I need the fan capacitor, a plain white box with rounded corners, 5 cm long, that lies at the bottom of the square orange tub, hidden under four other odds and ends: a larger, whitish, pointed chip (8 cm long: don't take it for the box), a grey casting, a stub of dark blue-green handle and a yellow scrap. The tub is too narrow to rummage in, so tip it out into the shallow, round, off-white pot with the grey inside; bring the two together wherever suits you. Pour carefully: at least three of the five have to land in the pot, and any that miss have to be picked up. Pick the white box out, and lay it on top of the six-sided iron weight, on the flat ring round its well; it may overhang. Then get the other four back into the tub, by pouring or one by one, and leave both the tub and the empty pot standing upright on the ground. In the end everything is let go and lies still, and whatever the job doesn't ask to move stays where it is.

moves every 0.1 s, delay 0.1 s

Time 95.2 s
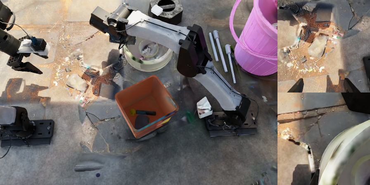C567 R490670391512582555598498483013 L416652343548587494487500401063

R498494500
R498494500
R499508500
R498522500
R498533500
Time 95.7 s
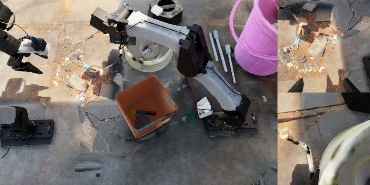C567 R491674390512583555598497483013 L416652343548587494487500401063

R495539502
R492531504501500503490
R491521504502500504490
R493517503501500503540
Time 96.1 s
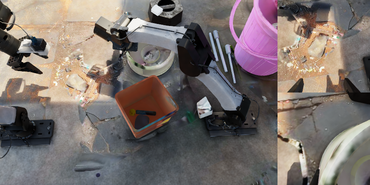C567 R492680390513583555598496483013 L416652343548587494487500401063

R492517503501501503540
R492519502500501503539
R491524499497501504511
R491526498496501504506
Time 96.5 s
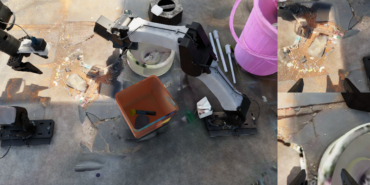C567 R492677392514579559598495483061 L416652343548587494487500401063

R491527497495501504500
R492527496495501504500
R494526495494501503500
R495510488494500501500
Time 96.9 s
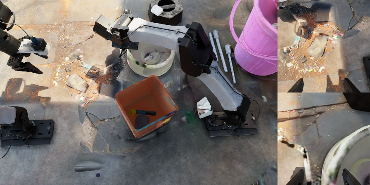C567 R490678392511580559599500483061 L416652343548587494487500401063

R495490483495500500500
R498463476496500499500
R497442469
R511449463493497497500
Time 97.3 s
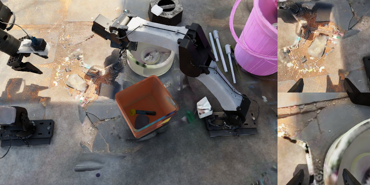C567 R488672388509582557598502482061 L416652343548587494487500401063

R527463460488496495500
R540473461484495494500
R533476470487496496500
R531478472487495498500
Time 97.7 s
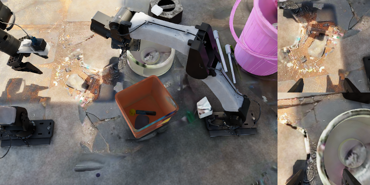C567 R495663377510588547599496487061 L416652343548587494487500401063

R534482472486494499500
R541486469484493498500
R532484476487495500500
R530483476487494502500
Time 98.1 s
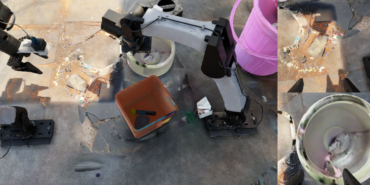C567 R504661370510593536599493491061 L416652343548587494487500401063

R532487473486493502500
R540491468484492501500
R530489476488494502500
R528489476488494503506
